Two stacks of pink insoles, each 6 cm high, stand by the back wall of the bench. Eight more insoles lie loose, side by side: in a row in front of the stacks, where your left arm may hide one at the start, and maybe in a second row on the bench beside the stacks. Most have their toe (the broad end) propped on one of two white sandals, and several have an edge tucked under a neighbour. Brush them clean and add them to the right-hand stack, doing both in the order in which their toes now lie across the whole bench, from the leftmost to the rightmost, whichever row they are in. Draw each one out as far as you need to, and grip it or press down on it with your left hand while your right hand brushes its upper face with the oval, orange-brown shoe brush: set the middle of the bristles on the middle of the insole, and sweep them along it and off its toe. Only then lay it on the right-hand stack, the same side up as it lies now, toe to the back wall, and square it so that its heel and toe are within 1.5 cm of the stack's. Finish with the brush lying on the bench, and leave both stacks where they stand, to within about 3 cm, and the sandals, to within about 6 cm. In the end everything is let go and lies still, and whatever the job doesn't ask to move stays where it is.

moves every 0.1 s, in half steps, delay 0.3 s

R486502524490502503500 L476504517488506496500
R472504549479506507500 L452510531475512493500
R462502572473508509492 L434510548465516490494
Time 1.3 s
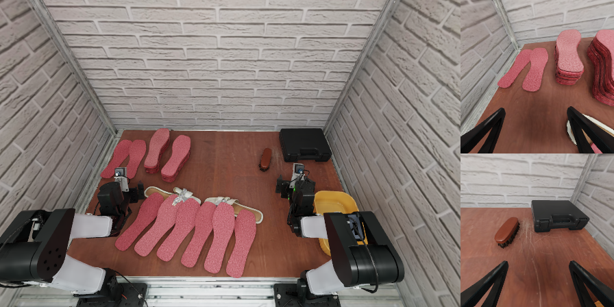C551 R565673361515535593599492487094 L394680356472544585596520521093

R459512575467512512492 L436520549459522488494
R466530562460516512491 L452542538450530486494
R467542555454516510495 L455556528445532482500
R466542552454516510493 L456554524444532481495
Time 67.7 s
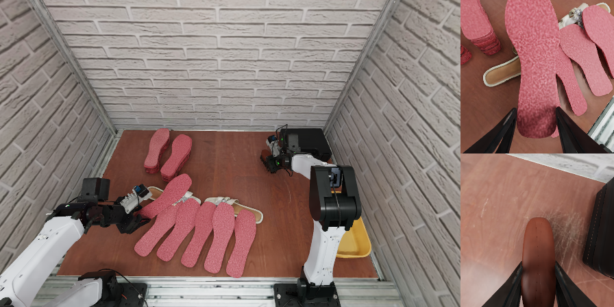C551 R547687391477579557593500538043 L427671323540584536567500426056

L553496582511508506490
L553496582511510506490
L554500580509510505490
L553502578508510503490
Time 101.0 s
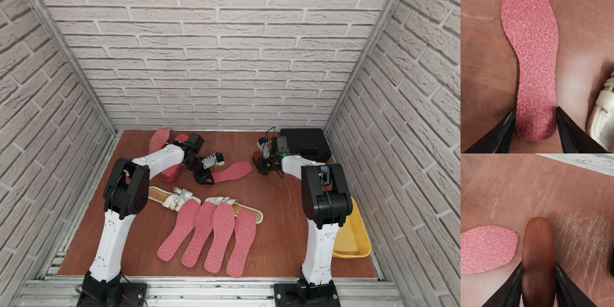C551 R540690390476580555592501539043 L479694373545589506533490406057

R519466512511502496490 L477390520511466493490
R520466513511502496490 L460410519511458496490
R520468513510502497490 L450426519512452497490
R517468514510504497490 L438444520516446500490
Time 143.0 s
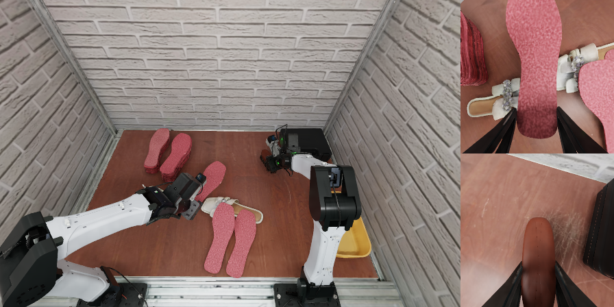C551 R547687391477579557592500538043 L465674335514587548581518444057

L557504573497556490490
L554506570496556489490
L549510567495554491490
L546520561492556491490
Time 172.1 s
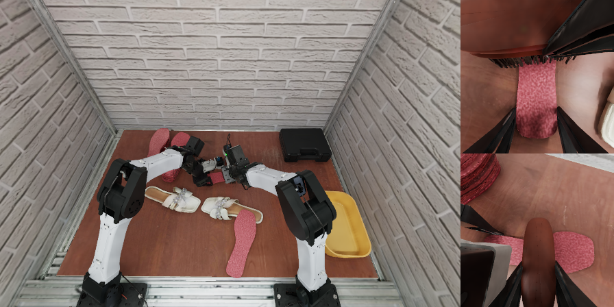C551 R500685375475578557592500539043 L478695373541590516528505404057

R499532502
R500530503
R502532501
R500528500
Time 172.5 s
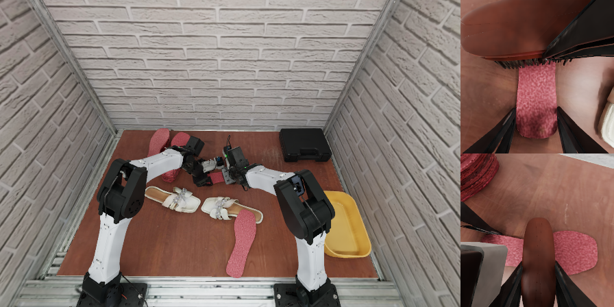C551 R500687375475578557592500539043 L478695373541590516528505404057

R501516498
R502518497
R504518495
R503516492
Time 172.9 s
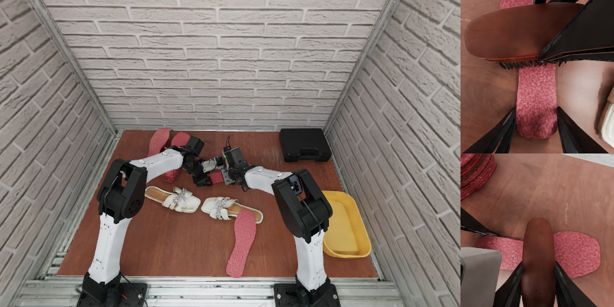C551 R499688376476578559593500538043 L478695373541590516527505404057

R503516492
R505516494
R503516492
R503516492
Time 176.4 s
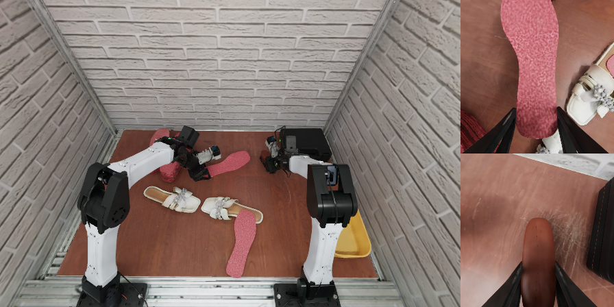C551 R547690391478580557593499537043 L475674369542588520542501409057

R503482510507500501490 L435466540525442504490
R501486511507500501490 L426476546526440505490
R500490513507500501490 L418476553529438505490
R499492512507500501490 L411474558528440504490
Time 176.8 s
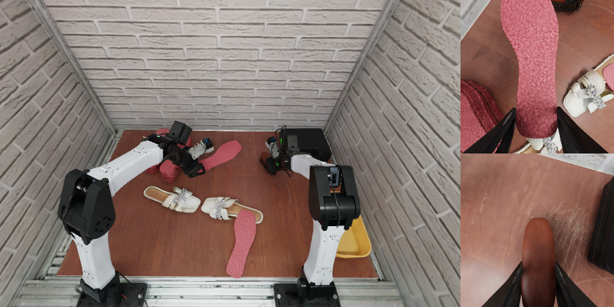C551 R547688389477581555593501538043 L467666368535588532559506420057

R500492510 L409470558526444503490
R499494507 L406470558523446500490
R500498503 L404476554520450500490
L406480548517452501490
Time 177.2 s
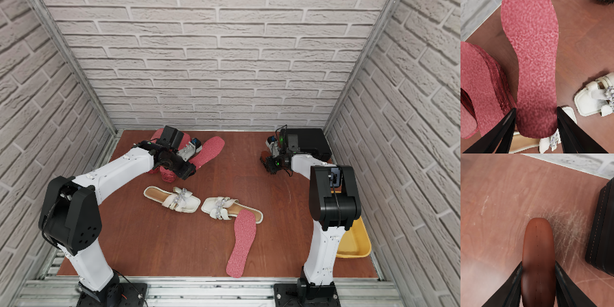C551 R547687390477580556592500538043 L457667368523588542575511435057

L413484546517456501490
L434484542517464501490
L452494538516472502490
L463500537513478503490
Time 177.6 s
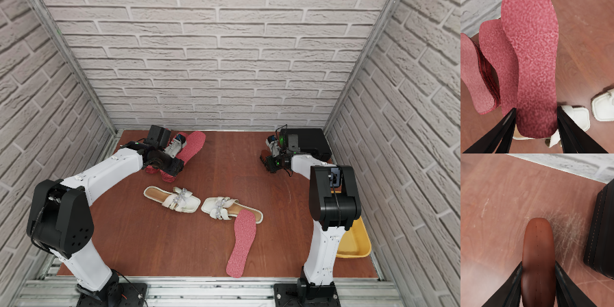C551 R547687391477579557592500538043 L443667371512588546587513452057

L469504536513482503490
L468508538512484501490
L472508536510486503490
L479512537510488503490
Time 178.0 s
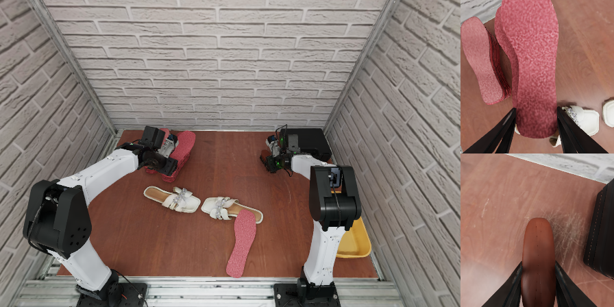C551 R547687391477579557592500538043 L437668371507588547591513461057

L484516536509490505490
L488522534508490503490
L487528533506490505490
L487528533506490505490
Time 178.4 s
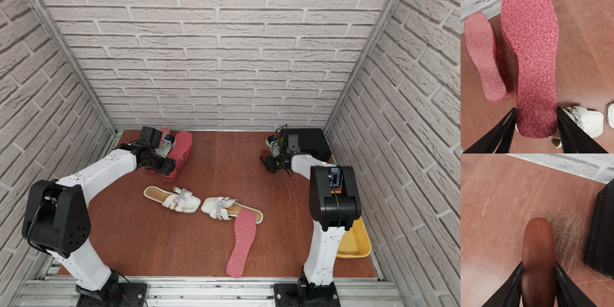C551 R547687391477579557592500538043 L434669372506588547592513463057

L487522533506490505490
L487516533508490503490
L487512533509490505490
L487510533510492503490
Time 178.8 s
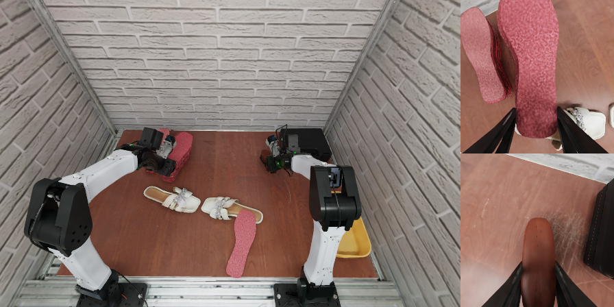C551 R547687391477579557592500538043 L434671371505589545592513463057

L488510534510492503490
L489508530508492503490
L491504521506494502490
L496496515506496502490
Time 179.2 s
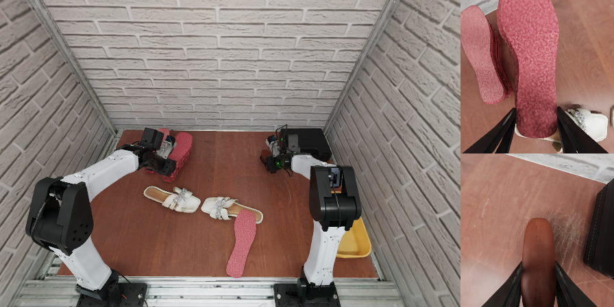C551 R547687391477579557592500538043 L434672373504588546592514465057

L499490512506498499490
L499492507
L500494503
L502494501
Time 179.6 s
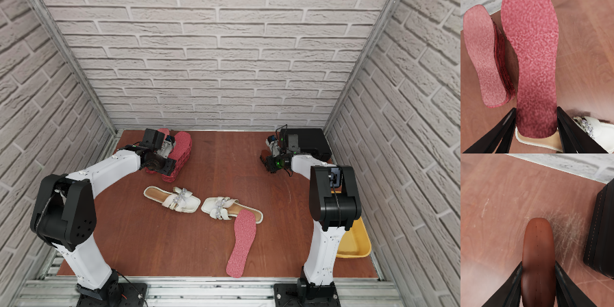C551 R547687391477579557592500538043 L433674375502588548593516467057

L503496500
L503496500
L503496500
L503496500
L503496500
L503496500
L503496500
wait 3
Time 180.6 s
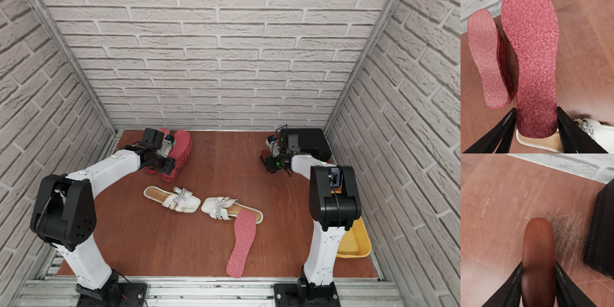C551 R547687391477579557592500538043 L432673376502587549593516468057

L501502496
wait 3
L501504498
L501508498
L501508498500500503519
L501508498499500502519
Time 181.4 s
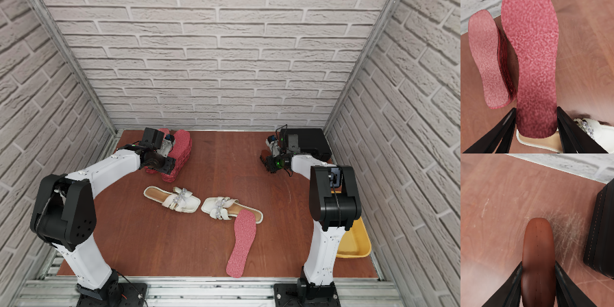C551 R547687391477579557592500538043 L432673376502587549593516468057

L501508498499500502513
L498508499
L501508498
L501508498
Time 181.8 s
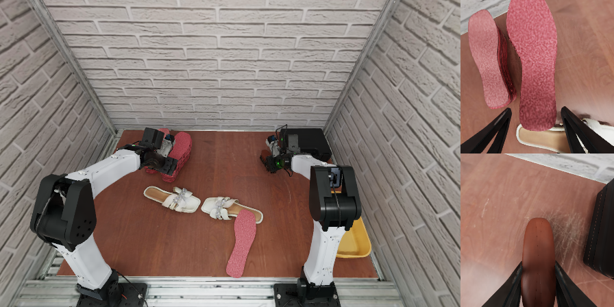C551 R547687391477579557592500538043 L432673376502587549593516468074

L499480494
L495452491
L511450470
L530452452501500498500
L546470432
L552492424500500497500
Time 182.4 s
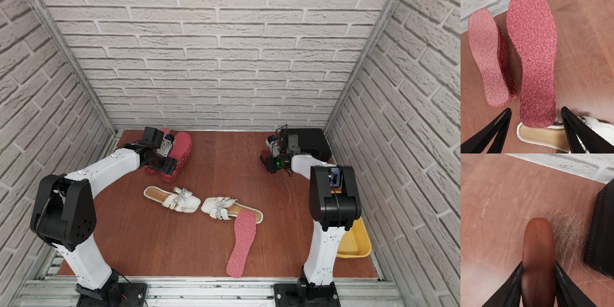C551 R547687391477579557592500538043 L432671375501588548594516468074

L548508423
L543512427497494498500
L543504432501494496500
L545498436504494495500
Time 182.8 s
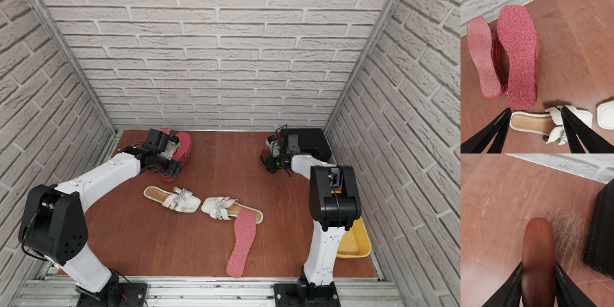C551 R547687391477579557592500538043 L441667366504587549593515466074

L545496439505494497500
L546498442505494497500
L544502441504492495500
L543502439504492495500
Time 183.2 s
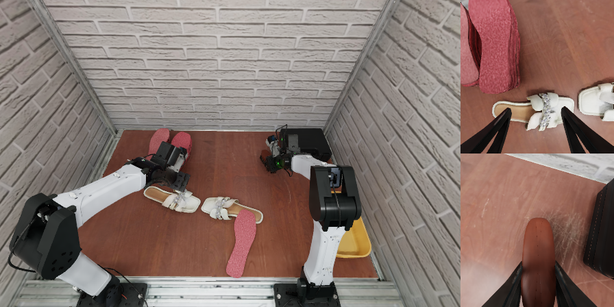C551 R547687391477579557592500538043 L451670353505588546593513465074

L543502439504492495500
L543502439507492495500
L541502441507492495500
L541502441505490497500
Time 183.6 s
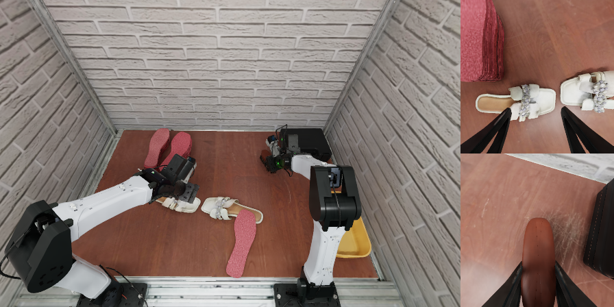C551 R547687391477579557592500538043 L459671344507589546593511464074

L542502444504490495500
L540502443504490495500
L534508440502490497500
L533512439503490500500
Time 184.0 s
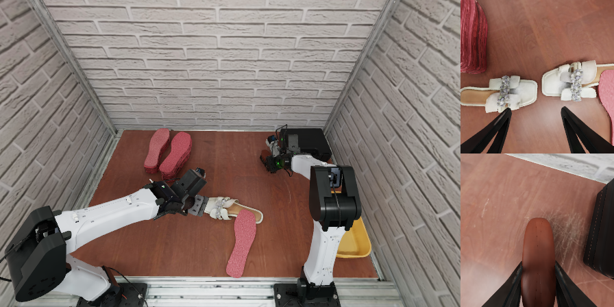C551 R547687391477579557592500538043 L470672332510588547593509464074

L531514438502490501500
L531518438500490503500
L530522439499490504500
L533522442499490504500
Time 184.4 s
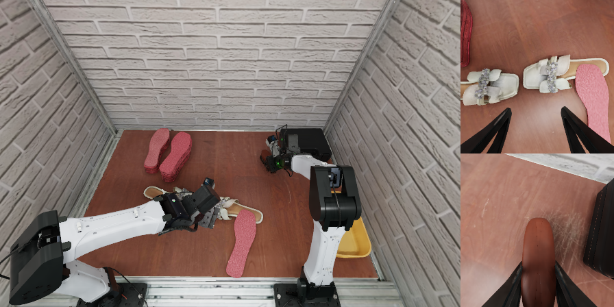C551 R547687391477579557592500538043 L478672323513587548593505464074

L538514446502490501500
L542508447503490500500
L539510447504492501500
L539514447503492502500
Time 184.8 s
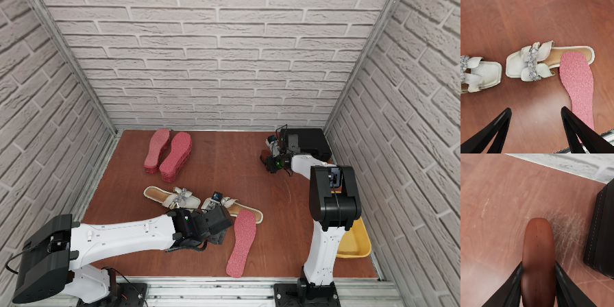C551 R547687391477579557592500538043 L486675312514587546593504464074

L535522449503492502500
L537526450503490502500
L530528455505492504500
L526528464505492504500
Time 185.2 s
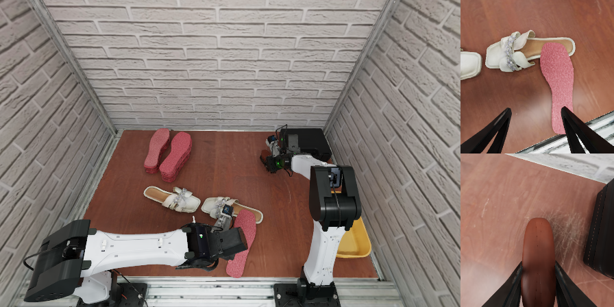C551 R547687391477579557592500538043 L496677301516587546593502464074

L517524472506492505500
L506516489506492505500
L503514492506494505500
L502514494505496507500
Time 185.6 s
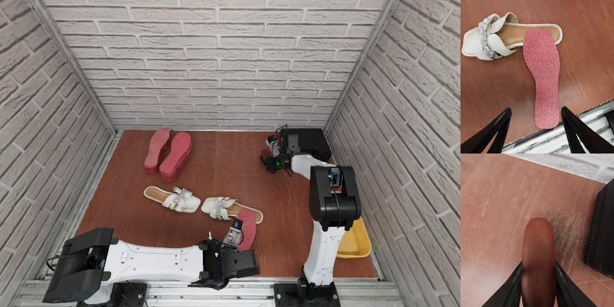C551 R547687391477579557592500538043 L503681292517587546594500465074

L503516492507496508500
L503518492507498508500
L499516494507498508500
L497514498507498508500
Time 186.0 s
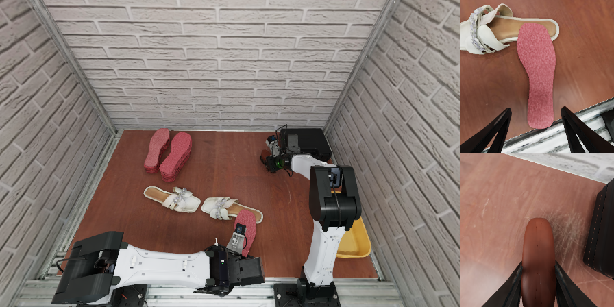C551 R547687391477579557592500538043 L506683289517587546594499467074

L500512497507498508500
L500512497507498508500
L494512501507498508500
L489510504507498508500
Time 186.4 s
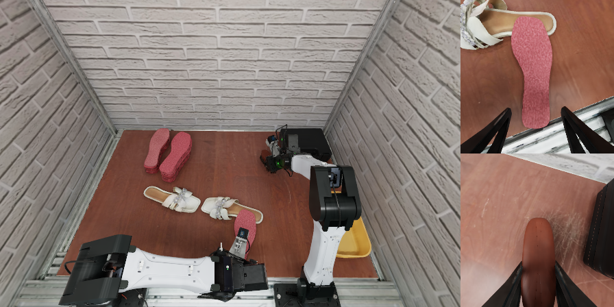C551 R547687391477579557592500538043 L507685287516587546594500467074

L487506507507498508500
L487506507507498508500
L487506507507500508500
L488506506507500508500
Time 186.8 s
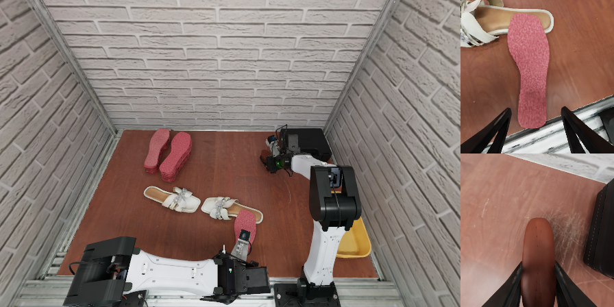C551 R547687391477579557592500538043 L509686286516587546595499467074

L488506506507500508500
L488506503504500508500
L492504501
L494502501
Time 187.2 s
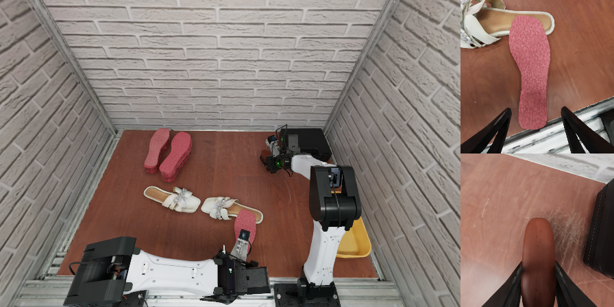C551 R547687391477579557592500538043 L508686287515586548595501468074

hold
hold
hold
hold
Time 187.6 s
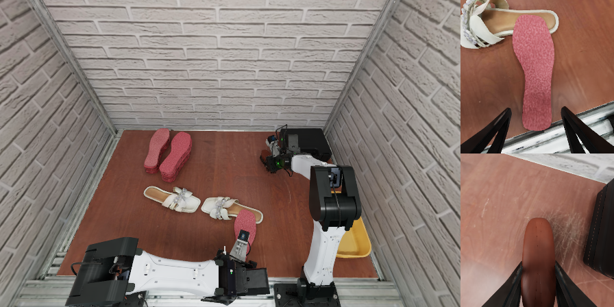C551 R547687391477579557592500538043 L507687287513586549595504468074

L494522482
L487546464
L485554468
L489554481
L498538499498496496500
L505528507498496493500
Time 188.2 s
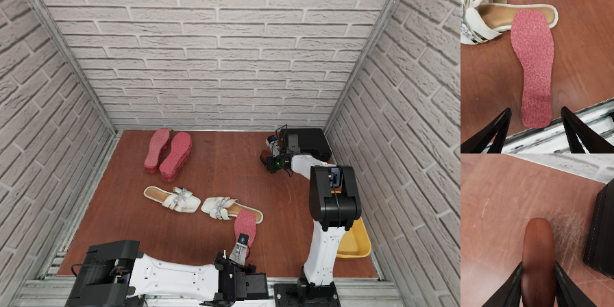C551 R547687391477579557592500538043 L505691283512587549594506466074

L502520507498496493500
L499516507
L498512506
L496510505
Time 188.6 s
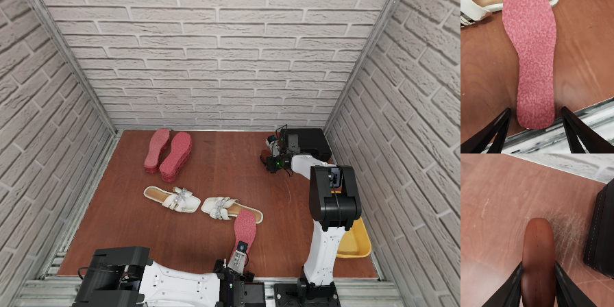C551 R547687391477579557592500538043 L505695281513587548594505466074

L493510505
L493510505
L493508505
L492508504
